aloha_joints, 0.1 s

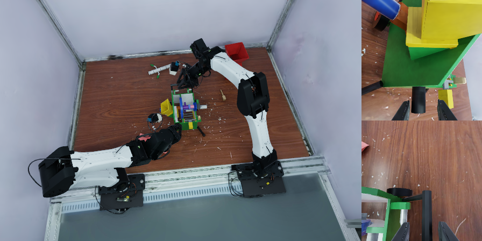R joints 25 128 115 -56 -40 -56, 411 10 136, -3 70 -72, 100 0 -3, 30. L joints -70 61 25 2 -29 -75, 182 44 129, 70 -52 -49, 1 -68 73, 29. Camera -199 45 936, 46 -2 -89, -9 -100 -2
[-1.216, 1.072, 0.438, 0.043, -0.499, -1.306, 0.33, 0.443, 2.230, 2.003, -0.971, -0.695, -0.982, 0.34]

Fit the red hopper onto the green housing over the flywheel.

[-1.244, 1.026, 0.439, -0.029, -0.536, -1.333, 0.33, 0.392, 2.127, 1.969, -0.988, -0.671, -0.927, 0.34]
